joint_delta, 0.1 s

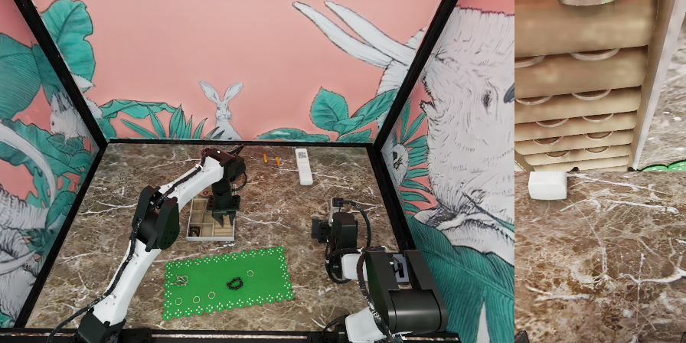R joints 3 86 19 34 8 0, 356 -312 57, 83 -10 -55, -7 -99 8, 91. L joints -36 148 135 -90 14 -30, 350 31 39, -33 -9 -94, 0 -100 10, 28. Camera -111 -60 884, 63 -1 -78, 1 -100 2

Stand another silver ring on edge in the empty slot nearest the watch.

L458417429545394379501
